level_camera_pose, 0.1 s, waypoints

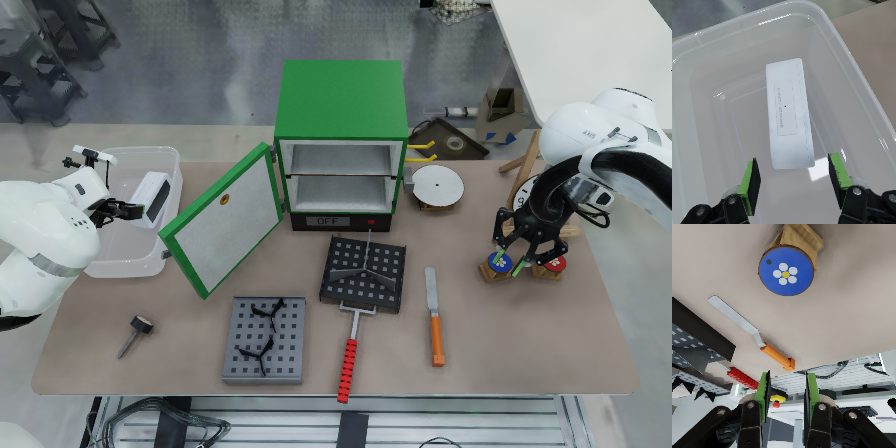R 322 730 395, -36 85 -38, 81 8 -58, 36. L -473 765 561, 12 79 61, 97 2 -23, 65. Camera 867, -1 83 56, 100 1 0
R580683349464585462581508442036 L382691390512579561597502477065

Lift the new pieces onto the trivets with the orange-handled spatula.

R573685344469588464585509448036 L382691390513579560597502477065
